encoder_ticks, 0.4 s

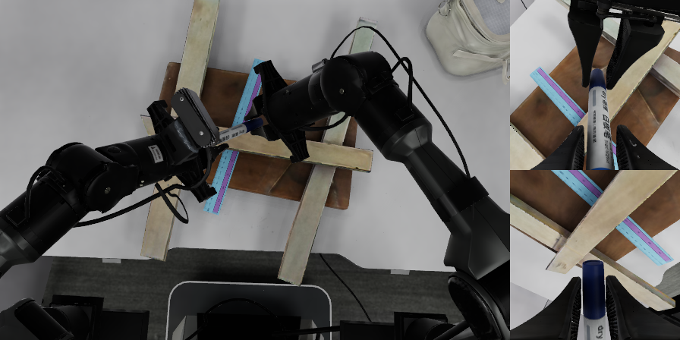R joints 32 107 -89 27 61 83, 323 -3 207, 4 51 -86, -87 -41 -28, 16. L joints -36 78 -57 -19 31 37, 284 56 237, 42 -53 -73, -84 -54 -10, 22. Camera 102 -9 859, 22 1 -98, 4 -100 0
2418,3271,1031,2361,2743,2988,16,1639,2941,1405,1837,2402,2470,22

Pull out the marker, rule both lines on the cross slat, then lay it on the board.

2390,3279,1043,2372,2742,2950,0,1652,2901,1412,1840,2436,2471,0
